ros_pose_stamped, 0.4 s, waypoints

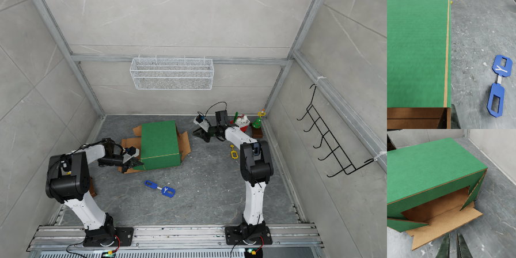R 470 -72 138, 24 85 -46, 96 -29 -4, 7. L 313 207 83, 12 -87 -49, -99 -15 2, 2. Camera -124 -42 876, 65 -2 -76, -1 -100 2
right_pose: {position: {x: 0.4702, y: -0.0719, z: 0.1377}, orientation: {x: -0.694, y: -0.500, z: -0.405, w: 0.323}}
right_gripper: {position: 0.0070}
left_pose: {position: {x: 0.3129, y: 0.2068, z: 0.0831}, orientation: {x: 0.655, y: -0.560, z: 0.380, w: 0.337}}
left_gripper: {position: 0.0024}

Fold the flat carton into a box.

right_pose: {position: {x: 0.4449, y: -0.0779, z: 0.0835}, orientation: {x: -0.624, y: -0.572, z: -0.396, w: 0.357}}
right_gripper: {position: 0.0000}
left_pose: {position: {x: 0.3129, y: 0.2076, z: 0.0735}, orientation: {x: 0.661, y: -0.570, z: 0.363, w: 0.327}}
left_gripper: {position: 0.0000}
